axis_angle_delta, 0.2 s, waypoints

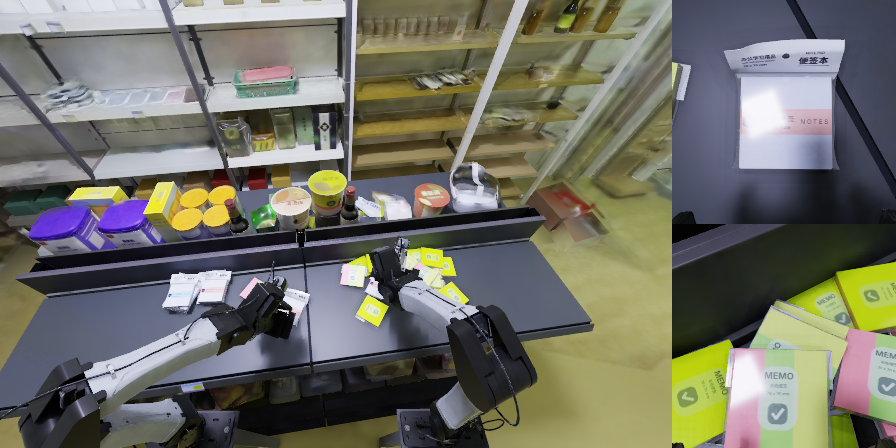R 405 -245 100, 69 -32 -65, -40 -92 3, 88. L 258 118 95, 48 -18 -86, -34 -94 0, 88. Camera -48 -52 854, 65 0 -76, -1 -100 -1

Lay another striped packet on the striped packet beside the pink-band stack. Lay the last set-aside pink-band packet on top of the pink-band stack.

right position: 1.9 -1.0 -1.7; rotation: 0.05 0.55 -0.84 1.2; gripper: 8.8
left position: 1.3 0.1 -2.9; rotation: 0.59 0.76 -0.28 1.6; gripper: 8.8
